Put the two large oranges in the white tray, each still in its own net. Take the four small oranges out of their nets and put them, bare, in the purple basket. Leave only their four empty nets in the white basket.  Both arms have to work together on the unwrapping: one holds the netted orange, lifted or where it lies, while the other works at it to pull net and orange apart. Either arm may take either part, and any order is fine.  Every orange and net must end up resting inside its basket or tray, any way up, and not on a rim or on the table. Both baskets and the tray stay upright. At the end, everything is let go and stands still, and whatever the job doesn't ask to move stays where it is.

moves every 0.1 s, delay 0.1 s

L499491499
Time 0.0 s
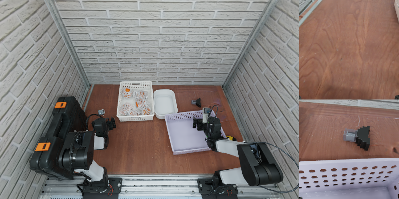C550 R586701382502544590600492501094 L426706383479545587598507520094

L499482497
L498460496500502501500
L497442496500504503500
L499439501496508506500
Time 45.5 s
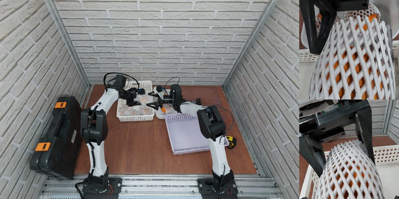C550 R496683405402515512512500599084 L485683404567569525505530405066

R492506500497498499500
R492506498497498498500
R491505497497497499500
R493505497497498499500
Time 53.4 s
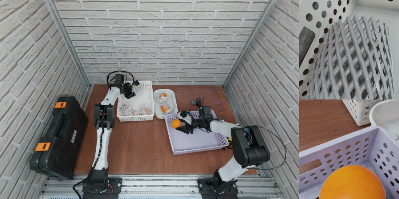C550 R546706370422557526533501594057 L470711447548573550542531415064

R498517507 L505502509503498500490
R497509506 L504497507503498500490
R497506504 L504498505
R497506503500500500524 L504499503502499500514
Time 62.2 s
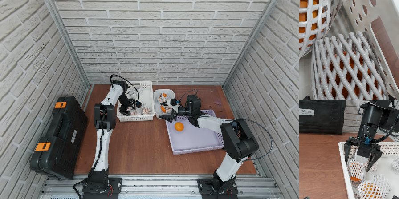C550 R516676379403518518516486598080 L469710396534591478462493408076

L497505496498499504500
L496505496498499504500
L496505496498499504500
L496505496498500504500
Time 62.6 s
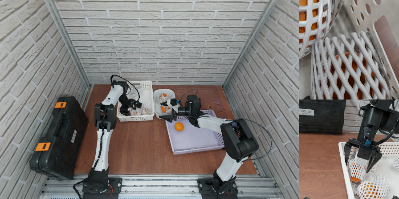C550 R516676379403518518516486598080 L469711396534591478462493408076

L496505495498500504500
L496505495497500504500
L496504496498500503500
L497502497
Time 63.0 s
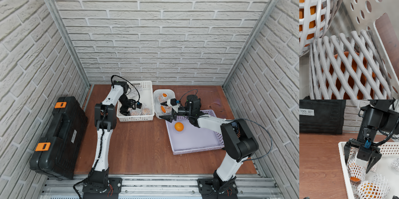C550 R516676379403518518516486598080 L469712395533592478462492408076

L498502497
L499501497
L499501497
L500500497
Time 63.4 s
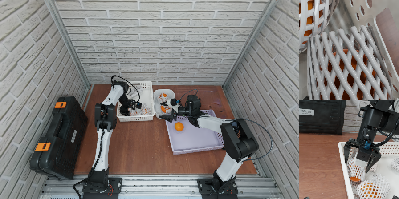C550 R516676379403518518516486598080 L468712395531592478462491408076

L500500497
L500500498
hold
hold
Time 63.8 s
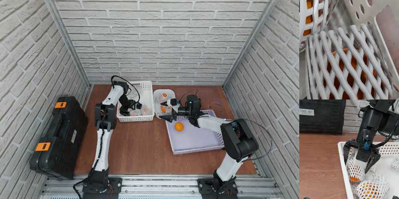C550 R516676379403518518516486598080 L468713395531592477462490408076

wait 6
L503498499
L505498499
L505499499500500500491
L504499500500500500491
L503499501500499500482
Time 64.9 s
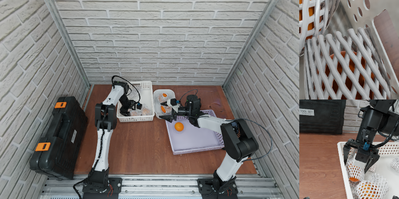C550 R516676379403518518516486598080 L469712394531592476462489408071

L502498502501499500482
L501497503501499500482
L501495503502500499482
R499501500 L498484503504500499491
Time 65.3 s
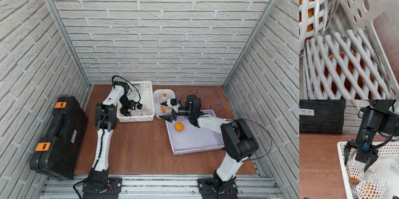C550 R516676379403518518516486598080 L469712394531592476462488408065

R497501500500499500500 L495473502506500498491
R494503501501498501500 L493459502510499496491
R491504502501497501500 L491445502513499494490
R491505503501497500500 L491444504514499494490
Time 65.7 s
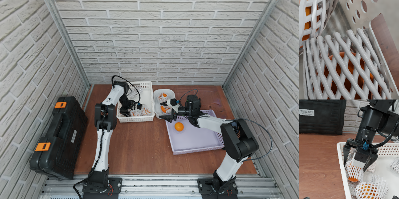C550 R515675379403517518515484598080 L468708392531592477462490408065

R489509504499497500500 L494441507516498490490
R489512503499496500500 L497444504515497487490
R490513502498496499500 L499452503513498487490
R489513502499496499500 L510454499511497487490
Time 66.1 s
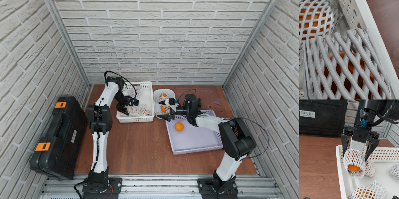C550 R513675380403517516513483598080 L466696392537592485465499407065

R488512502499495500500 L522457493509497487490
R490512501499495500500 L522466494507498489490
R491514500498496499500 L527472494506498491490
R492512500498496499500 L528478495505498492490
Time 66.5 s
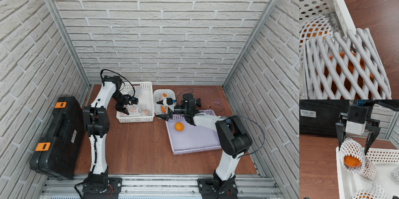C550 R510676381402516514511482598080 L469688387545589488467503406065

R492510500499496500500 L528482492503498493490
R493512500498496499500 L525481495504497494490
R494514499498496499500 L521480499506497494490
R495512499498497499500 L516480502507497494490
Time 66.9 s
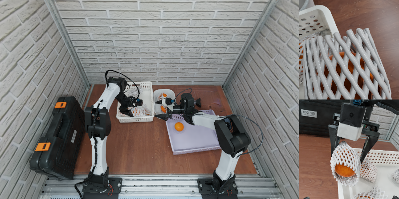C550 R508676381402516513510481598080 L476689382546587483467499406065

R495512499497497499500 L514480504507497494490
R495512499497497499500 L514480505507498494490
R495512500497497499500 L514481504507498495490
R496513499497497499500 L514481503507499495490
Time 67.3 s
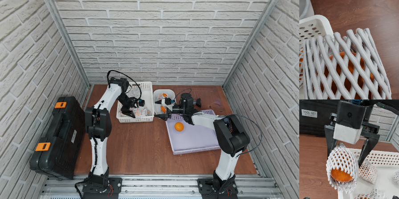C550 R507676382402516512509480598080 L479688381546587482469498405065

R496513499497497499500 L514481502507499495490
R496513499497497499500 L512481504507498494490
R496513499497497499500 L510482505507498494490
R497511498497498499500 L508482507507498494490
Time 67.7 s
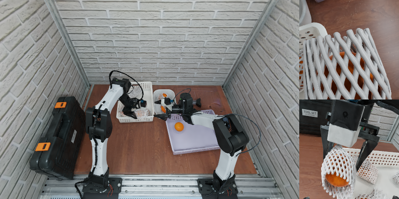C550 R507677382402516511508480598080 L481688379546587481469496405065

R499507498 L507481508508499494490
R499502499 L507482508508499495490
L507482508508499495490
L506482508508499495490
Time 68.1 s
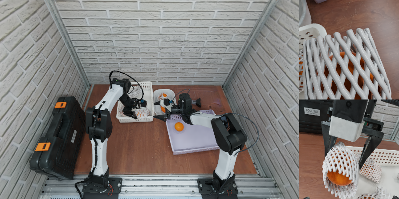C550 R506679381402517510507482598080 L481688379547587482470496405065

L506483507508500495490
L504488506506500496490
L502495504503500498490
L501500503
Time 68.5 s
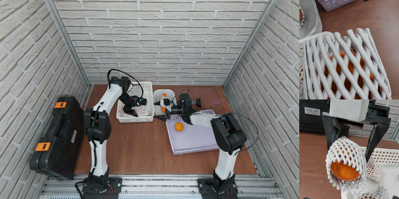C550 R506679381402517509506482598080 L483683380550585488470504405065

L500502502
L499502501
L499502501
L499502501
L499502501
L499502501
L499502501
L500502501
L500502501
L500503500
L499503500
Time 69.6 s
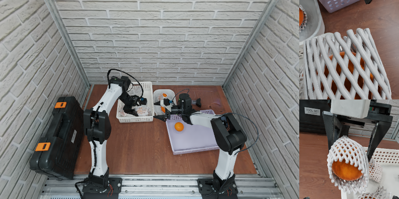C550 R506679381402517509506482598080 L483683381551585488470505405065

L499503500
L499503500
L500502500
hold
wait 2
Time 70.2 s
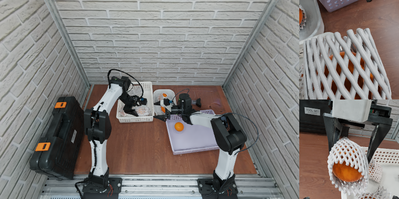C550 R506679381402517509506482598080 L483683381551585488470504405065

R496502500500499503500
R491504500500499505500
R481507501500497511500
R475506500500496515500
R480501500501497513500
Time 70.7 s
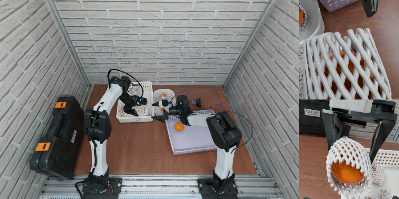C550 R502683382401513508506484599080 L483683381551585488470505405065

R482491500503498513500
R484480501505499512500
R484481502505499511500
R486490502502500509500
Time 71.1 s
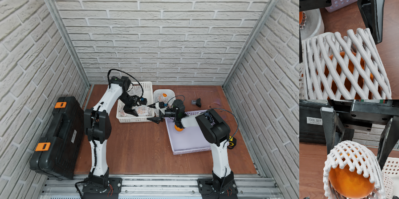C550 R495685381400503504504485599080 L483683381551585488470504405065

R489494502501500507500
R494495503500501505500
R495494503501502504500
R494494503501502504500
